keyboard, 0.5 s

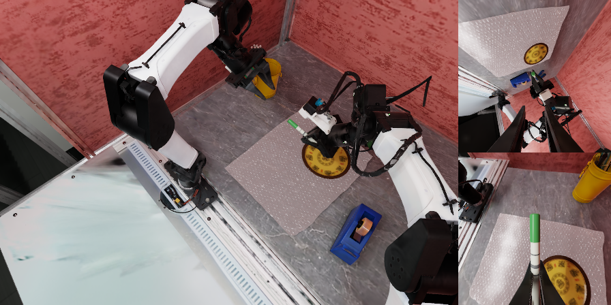R 207 592 371, -56 74 37, 60 5 80, 9. L 84 466 434, 66 71 -24, 67 -41 62, 30. Camera 738, -1 87 49, 100 2 0

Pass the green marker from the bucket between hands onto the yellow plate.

R> d34 f40 s5 k5 e5 l6 x9 L> a10 f11 w22 i7 e3 j5
